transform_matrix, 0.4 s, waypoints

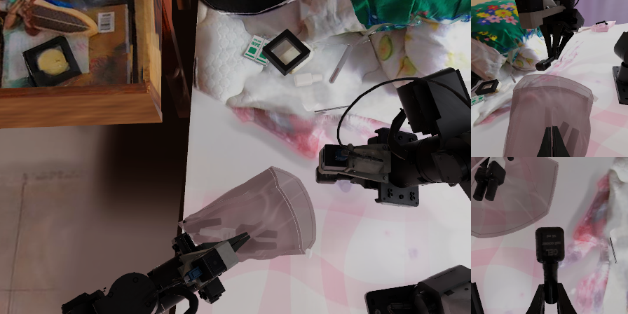R 208 -203 156, 15 38 -91, 97 -21 8, 14. L 140 -13 150, 40 -90 -15, -91 -38 -14, 3. Camera 67 7 815, 29 -4 -96, -15 -99 0
right matrix: 0.162 0.975 0.154 0.208 0.901 -0.210 0.379 -0.203 0.402 0.077 -0.912 0.156; gripper: 0.014
left matrix: -0.070 -0.914 0.399 0.140 -0.193 -0.380 -0.904 -0.013 0.979 -0.141 -0.150 0.150; gripper: 0.003

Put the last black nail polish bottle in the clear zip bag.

right matrix: 0.150 0.977 0.153 0.208 0.903 -0.199 0.381 -0.183 0.402 0.081 -0.912 0.151; gripper: 0.000
left matrix: -0.074 -0.917 0.391 0.140 -0.198 -0.371 -0.907 -0.013 0.977 -0.145 -0.154 0.151; gripper: 0.000
